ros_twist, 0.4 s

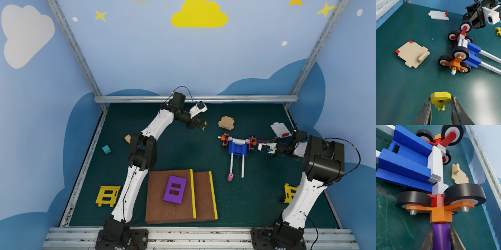R 437 -328 39, 56 72 -41, 69 -13 71, 20. L 515 -33 108, 3 -86 -51, -98 -13 17, 23. Camera -126 36 892, 63 1 -78, 0 -100 -1

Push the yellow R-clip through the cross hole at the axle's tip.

right_twist: {linear: {x: 0.000, y: 0.000, z: 0.000}, angular: {x: 0.00, y: 0.00, z: 0.00}}
right_gripper: {position: 0.000}
left_twist: {linear: {x: -0.045, y: -0.090, z: -0.003}, angular: {x: -0.25, y: -0.12, z: -0.30}}
left_gripper: {position: 0.000}
